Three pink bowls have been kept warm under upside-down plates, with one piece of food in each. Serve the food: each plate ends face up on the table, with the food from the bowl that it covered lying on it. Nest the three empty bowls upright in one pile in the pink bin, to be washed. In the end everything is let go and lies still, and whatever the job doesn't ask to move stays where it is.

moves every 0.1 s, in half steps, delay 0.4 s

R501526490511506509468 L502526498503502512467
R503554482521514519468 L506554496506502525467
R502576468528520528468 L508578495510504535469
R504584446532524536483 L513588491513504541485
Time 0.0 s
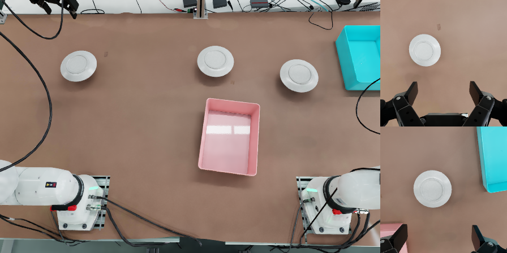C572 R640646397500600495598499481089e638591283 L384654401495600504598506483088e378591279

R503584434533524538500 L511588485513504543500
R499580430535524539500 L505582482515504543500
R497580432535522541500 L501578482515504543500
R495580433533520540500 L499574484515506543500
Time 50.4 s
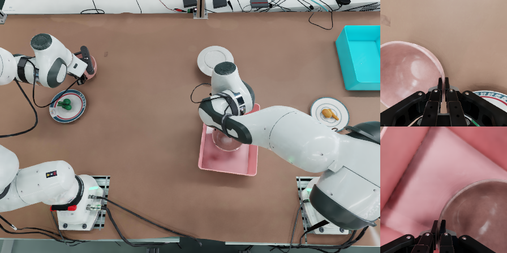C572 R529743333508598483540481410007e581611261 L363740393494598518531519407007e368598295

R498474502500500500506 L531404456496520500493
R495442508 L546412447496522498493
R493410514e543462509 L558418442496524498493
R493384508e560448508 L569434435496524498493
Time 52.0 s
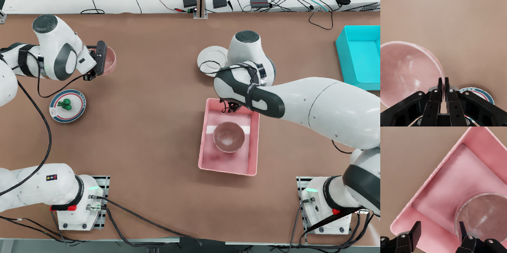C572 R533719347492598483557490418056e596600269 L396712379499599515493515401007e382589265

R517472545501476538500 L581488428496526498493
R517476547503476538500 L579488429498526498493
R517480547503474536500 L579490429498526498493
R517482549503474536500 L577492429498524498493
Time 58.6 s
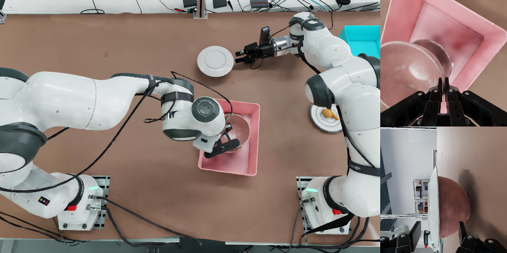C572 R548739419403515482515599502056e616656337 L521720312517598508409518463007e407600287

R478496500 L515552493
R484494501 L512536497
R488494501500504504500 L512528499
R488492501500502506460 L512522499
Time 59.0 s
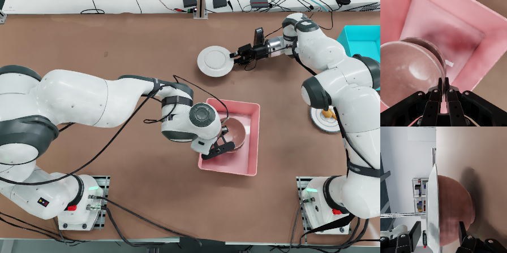C572 R541740417403516481516599503056e612656336 L519731312516598507409518464007e410603291

R488490501499502508460 L512522497
R490490501499502508460 L512522497
R490488501499502510460 L512522497
R492492499497502508475 L512522497
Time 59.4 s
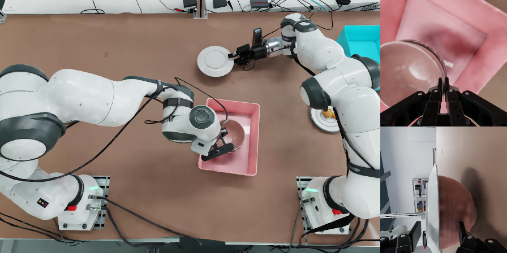C572 R540740417403516481515599503056e612657336 L520734312517598507409518464007e411605293

R496502498498502506482 L512522497
R498496498497502512483 L510520497500498500529
R500488498497502520483 L504518496498498502529
R500474498494502532490 L498504496498500502528
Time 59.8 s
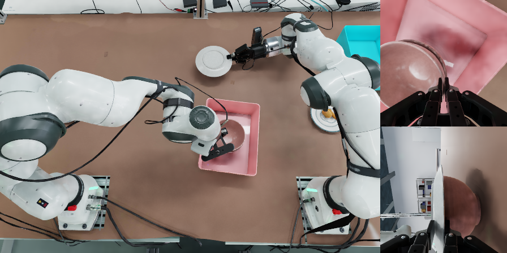C572 R539737417402512482512599502018e612657336 L520734312517598508409519463007e412605293

R504464500493502540485 L496484498498500502517
R506450502496500532487 L492442499500500500505
R510442507498500522490 L486408497
R508424507501502512492 L480372497500494502500
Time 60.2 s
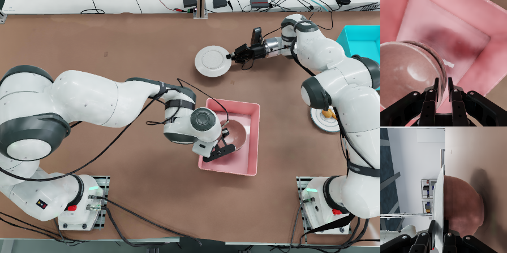C572 R538735417402505482505600500013e613658337 L521737311517598507409518462031e413606293

R504406506502502506494 L474348498502490504500
R510408499500500500495 L468346500504488504500
R519412489496496496495 L464356499504488506500
R519434483496496496495e513426489 L462398495502492506500
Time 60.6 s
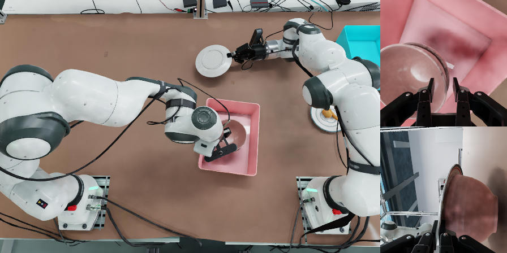C572 R538730417402493482493600498006e616660338 L523731311518598506410519461036e411604291

R526444472497494492495 L448420502500492504500
R528448466495492490495 L435434509498490504500
R534448466495492488495 L412452522496488504540
R539444465495492488495 L394464531498486504540
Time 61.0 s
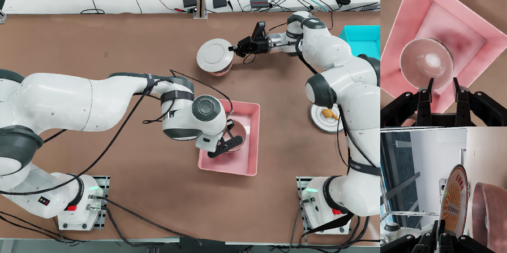C572 R540721419402494481495600498006e617656337 L522711312517598510413519455036e405598283

R543444465495492488495 L383474534500486506540
R543444461495490488495 L377482532502484506538
R545450457493490487495 L379484532504484504526
R545454455493490487495 L379484532504484504514
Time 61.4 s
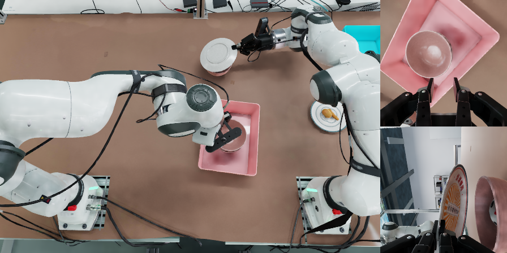C572 R544718418402500478501600497006e618651336 L516704316517598508416519448050e400594276

R545460453493490487495 L379484534504484502500
R545462453495490488495 L381484534504484502500
R546466451495490486495 L383484536504484502500
R546468451495490486495 L385484534504484500500
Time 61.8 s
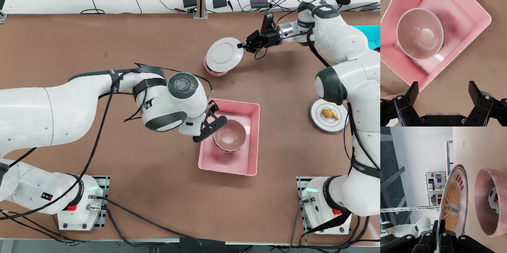C572 R550714416404508474509599495006e619645335 L503703323514599509421517441088e395591268

R546468451493490485495 L387486534502484500500
R544468451493490487495 L387486532502484500500
R544470451493490487495 L387486532502484500500
R544472451495490486495 L388486530502484500500
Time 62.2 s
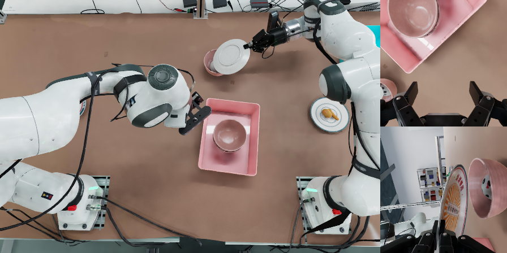C572 R556714414405514471517598494006e620642335 L491702329513599511426517435088e391590261

R544472451495490486495 L390486528500484500500
R544470451495490486495 L390486526500484500500
R546470451495490486495 L390486526500484500500
R546472451493490485495 L392486525500484498500
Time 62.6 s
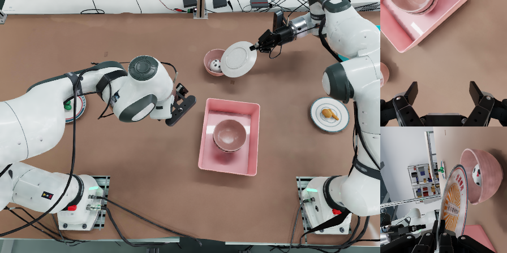C572 R564713411408522467526596493006e621639334 L476701337511599513432517428088e387589254

R546474451493492485495 L392486525500484498500
R546474449493492485495e512448477 L392486523500484498500
R546474449495492486495e512448475 L394486523500484498500
R546472451495492486495 L394486521498484498500
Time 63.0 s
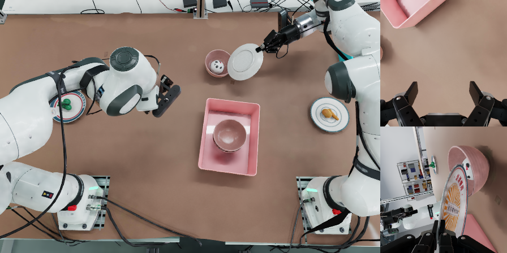C572 R570713409412529463534594493006e622637333 L463700345510598515439517423088e385589251

R533468460497496492495 L421486507498490498500
R533468462496496494495 L427488505498492498500
R531470462496496494495 L436488502500492498500
R531472460494496494495 L436488502500492498500
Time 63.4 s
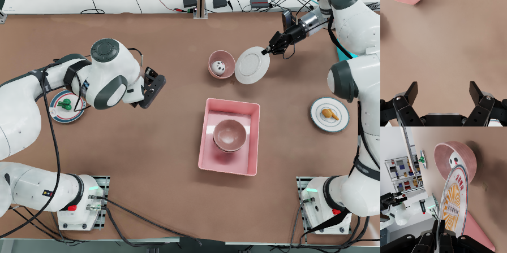C572 R576714406416535459542591493006e622635332 L451699351508598516446518418088e383589249

R523472463494496496495 L446490496
R519470463496496496495 L450490495500496498500
R517468461496496498495 L454490493
R517468461496496498495 L454490493500496498500
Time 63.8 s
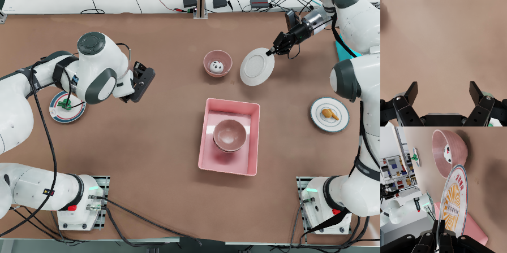C572 R581714405419540458547588493006e623633331 L442699356508598516451518414088e382589248

R515468463496496498495 L457488491
R513468463496496498495 L459490491
R513468461496496498495 L461490489500498498500
R513468461496496500495 L463490489
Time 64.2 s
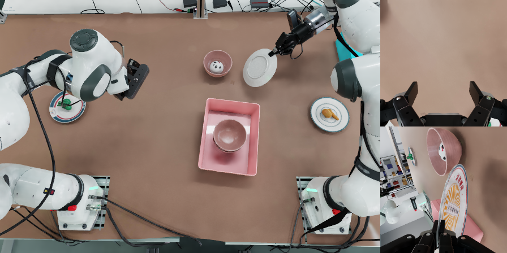C572 R583714404420543457550586493006e623632331 L438699358508598516454518413088e382589248

R511470461496496500495 L463490489500498500500
R509470463496496500495 L469490486
R507470462 L473490482
R505468464 L477490480
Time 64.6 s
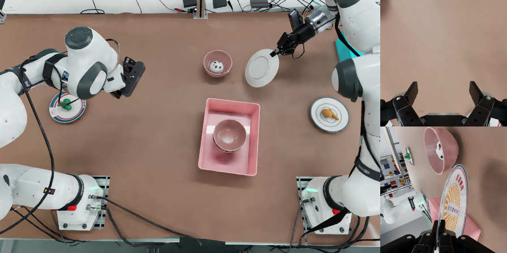C572 R585714404421544457552585493006e624632331 L434698359508598517456518412088e382589248

R503468464 L477490480
R503468464 L477490480
R500470470 L477490480
R500478478 L481490483
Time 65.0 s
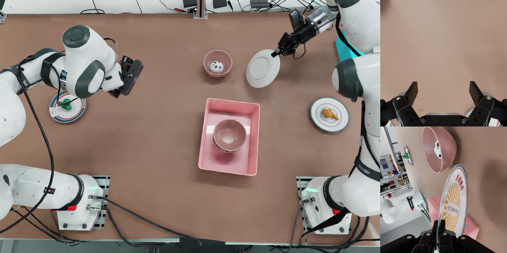C572 R586714403422545457552585493006e624631330 L433698360507598517457518412088e382589247

R501488486 L489490485
R503498492 L499492490
R502506498 L504496494
R502510504 L506500498
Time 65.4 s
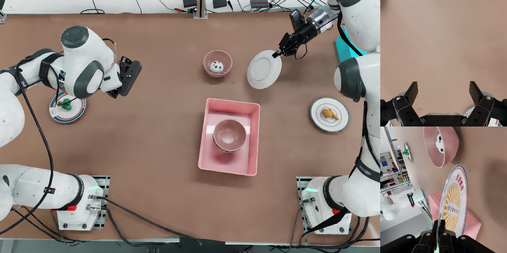C572 R586711400423544455553585493006e623629329 L431698359507598516456517412088e382589246

R500508506 L506504502
R499506508 L504504504
R499506508 L504504506
R499506508 L504504506
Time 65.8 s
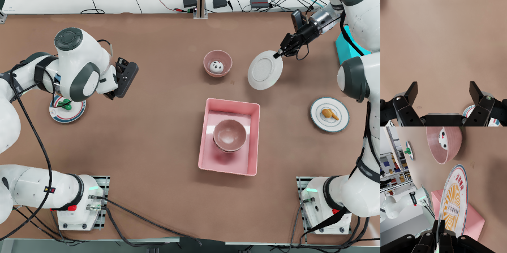C572 R586709398422543455552585491006e624627328 L430697357507598517456519412088e381590242

R499506508 L504504504
R499506508 L506504504
R500506506 L506504504
R500504506 L506502504
R498504506 L506500506
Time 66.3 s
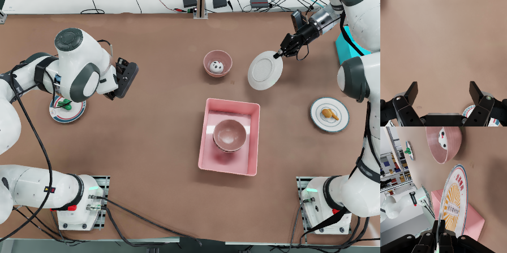C572 R586709398422543455552585492006e624627328 L430697357507598517456519412088e381590242

R498502504 L506498506
R500500504 L504498506
L502498504
hold
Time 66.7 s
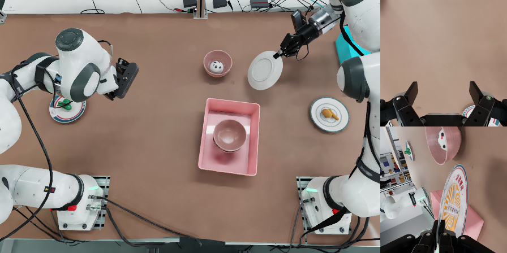C572 R586710398422544455552585492006e624627328 L430697357507598517456518412088e382590242

hold
hold
hold
R502498500461522479495
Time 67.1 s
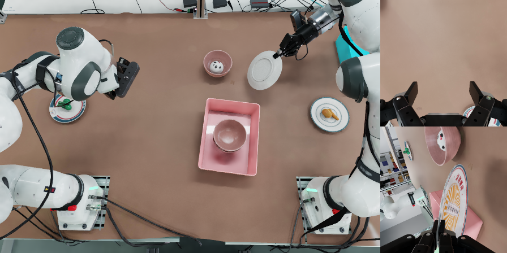C572 R586710399423544455552585493006e623628328 L431697358507598516456518412088e382590243

R502498500425542459495
R500498500400556445495
R500496500421544456495
R498496502415548454495
R496496502404556445495
R494494504388564436495
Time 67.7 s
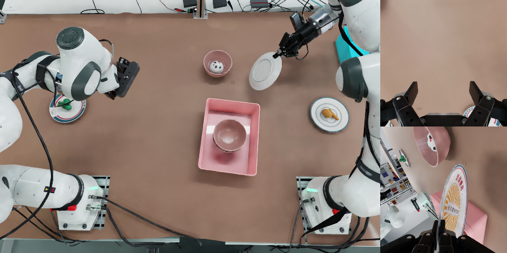C572 R586710399423544454560574470006e623628328 L431697358507598516456518412088e382590243

R492496501386566434495
R492496501415550452495e490500497
R492496499411552450495e490498497
R492496499402558445495
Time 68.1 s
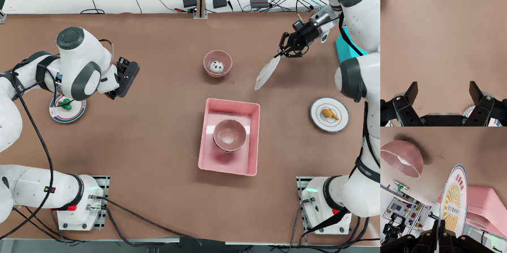C572 R587710399423544454561533428006e623628329 L431697358507598516456518412088e382590243

R494496500388566436495
R494498500384568434495
R494498498413552452495
R492496495411552452495
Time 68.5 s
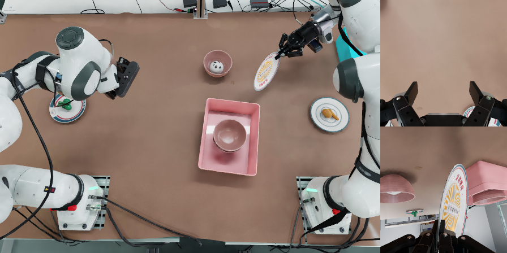C572 R586710399423544454536469412006e622629329 L431697358508598517456518412088e382590243

R492526495433542461495
R492554495446534468495
R492578495461528477495
R492596497469524480495e483532513
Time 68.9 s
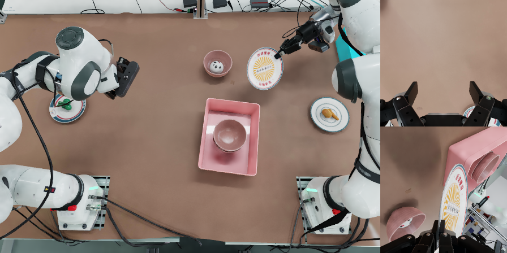C572 R587710400424545453499427431006e621629329 L431697358508598517456518412088e382590243

R492602499473524480495
R490598499473524480495
R488590501473524482495
R490586501475524482495
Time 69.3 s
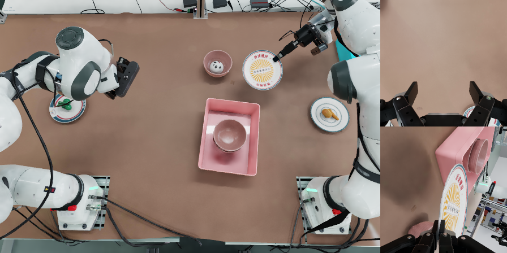C572 R587717400424545453477414455006e620632330 L431697358508598517456518412088e382590243

R490580503483518487495
R490576505490514493495
R489562507494510498495
R491550509496508500495
